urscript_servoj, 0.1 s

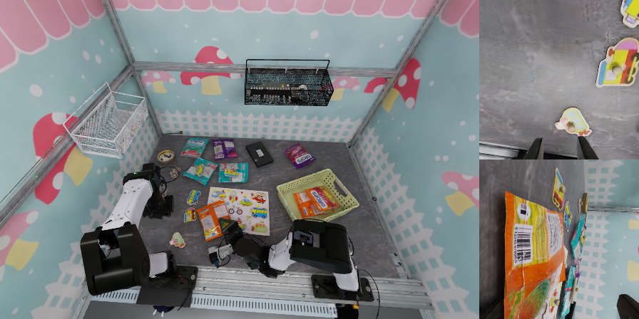R joints 79 119 40 58 34 -78, 173 125 54, 68 67 -30, 22 20 95, 92. L joints 15 74 52 -68 0 0, 190 355 101, 0 -1 -100, 26 -97 0, 28. Camera -117 55 833, 64 3 -77, 6 -100 1
servoj([1.3871, 2.0767, 0.7012, 1.0197, 0.5892, -1.3595]) # right
rq_move(3) # right
servoj([0.2574, 1.2860, 0.8995, -1.1841, 0.0070, 0.0016]) # left
rq_move(178) # left

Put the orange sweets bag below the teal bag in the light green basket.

servoj([1.3869, 2.0846, 0.7239, 0.9933, 0.5747, -1.3825]) # right
rq_move(20) # right
rq_move(179) # left
